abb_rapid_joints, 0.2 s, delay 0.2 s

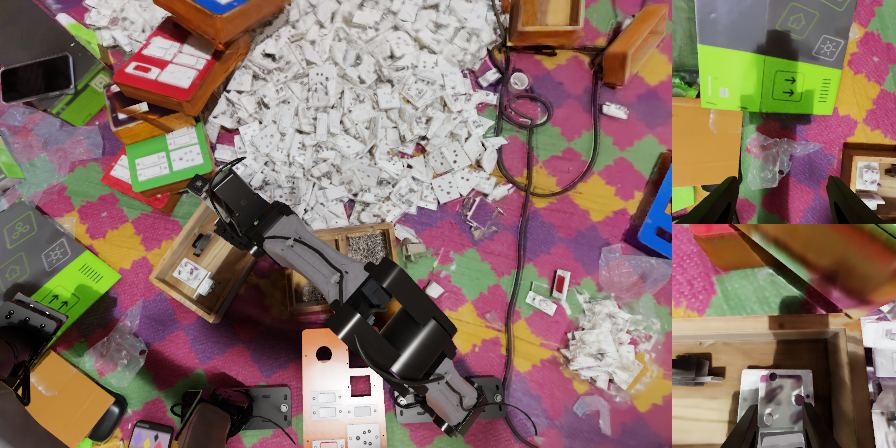R joints 45 125 88 -17 -6 -9, 363 207 37, 31 49 -82, 83 -56 -2, 32. L joints 58 73 70 -62 0 -1, 150 448 202, 21 36 -91, 86 -51 0, 65. Camera 149 7 769, 25 -1 -97, -4 -100 0
T_ROB_R: MoveAbsJ [45.4,125.2,87.7,-17.1,-6.4,-8.6], vmax, fine, tool0;
T_ROB_R: g_MoveTo 31.6;
T_ROB_L: MoveAbsJ [58.3,73.1,70.0,-61.9,0.1,-1.1], vmax, fine, tool0;
T_ROB_L: g_MoveTo 65.2;

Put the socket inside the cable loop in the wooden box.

T_ROB_R: MoveAbsJ [45.9,127.1,89.0,-14.0,-6.0,-9.1], vmax, fine, tool0;
T_ROB_R: g_MoveTo 0.0;
T_ROB_L: g_MoveTo 64.6;
